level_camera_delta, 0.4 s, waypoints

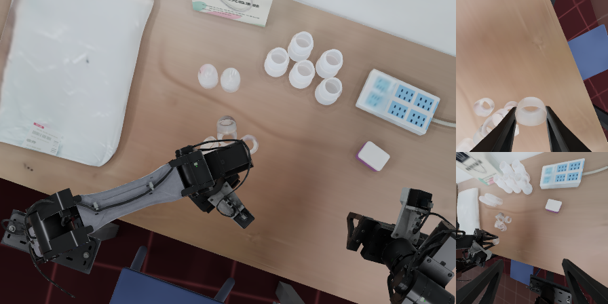R 269 1158 -33, -21 85 49, 90 37 -25, 92. L -17 1328 27, 22 95 -21, -71 1 -70, 44. Camera 1412, 0 100 9, 100 0 0

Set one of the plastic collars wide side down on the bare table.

R420490490504491541480 L500430490474490460489
